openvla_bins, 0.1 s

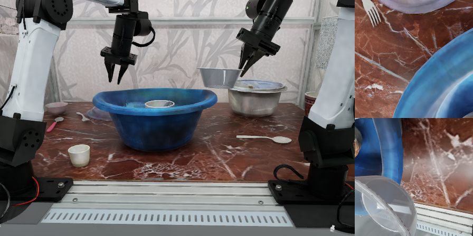R 161 -118 637, -44 87 22, 89 46 -3, 8. L -198 -123 807, -28 85 45, 96 25 12, 22. Camera 303, 0 -95 -31

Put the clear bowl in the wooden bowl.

121 127 129 129 129 129 0 122 127 132 128 129 128 63
